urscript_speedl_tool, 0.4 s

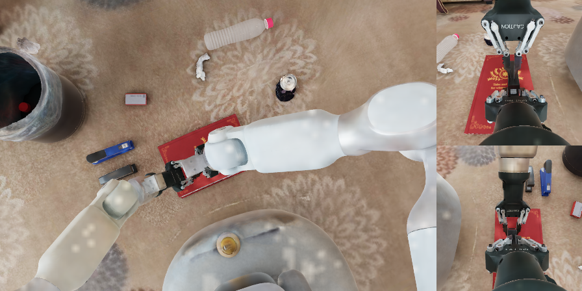R -48 998 14, -24 96 -10, -39 -1 92, 10. L -53 1054 8, 65 71 27, 38 0 -92, 31. Camera 1120, 1 100 7, 100 -1 0

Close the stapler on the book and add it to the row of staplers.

speedl(in_tool([-0.001, -0.001, 0.006, 0.00, 0.00, 0.00]), a=5) # right
rq_move(229) # right
speedl(in_tool([0.000, 0.000, 0.000, 0.00, 0.00, 0.00]), a=5) # left
rq_move(255) # left
